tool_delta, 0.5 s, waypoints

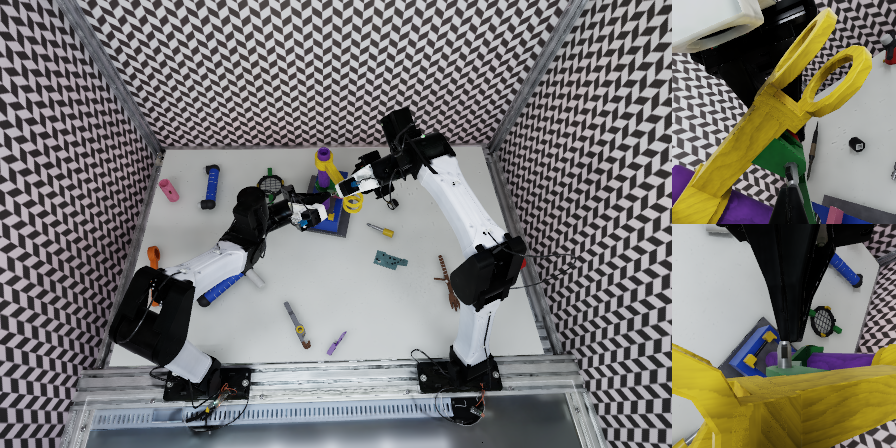R 51 690 496, -65 74 14, -42 -51 75, 15. L -13 694 470, 87 4 49, 29 76 -58, 0. Camera 943, 2 87 49, 100 -2 0

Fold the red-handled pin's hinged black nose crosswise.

R500500500500500500485 L497504483498497497500
